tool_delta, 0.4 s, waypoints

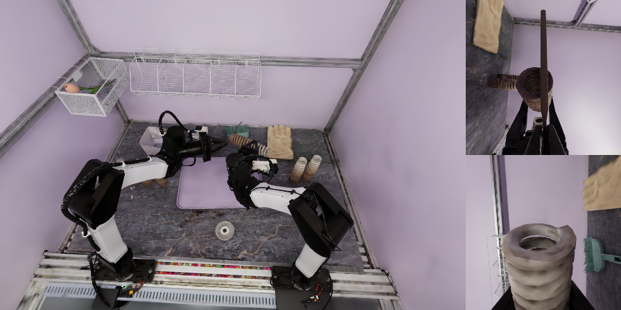R 89 603 513, 38 8 92, -3 100 -8, 46. L -27 588 517, 94 8 32, 5 -99 10, 5. Camera 824, 1 79 62, 100 -1 0

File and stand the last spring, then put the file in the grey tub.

R500500500500500500454 L491492495502498498495
